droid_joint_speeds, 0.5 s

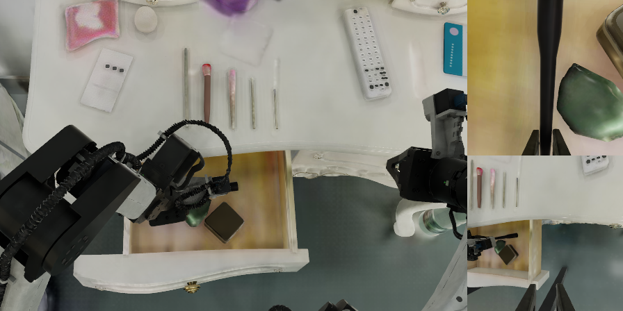R joints -40 72 62 -66 -29 -32, 239 -324 179, 47 24 -85, 0 -96 -28, 18. L joints -40 122 46 7 3 42, 274 -10 -97, 24 -27 -93, -97 -16 -21, 12. Camera -4 4 895, 34 -12 -93, -3 -99 11

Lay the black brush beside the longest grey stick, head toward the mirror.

[0.00, 0.00, 0.00, 0.00, 0.00, 0.00, 0.81, -0.03, -0.50, -0.07, -0.33, 0.04, -0.11, 0.89]
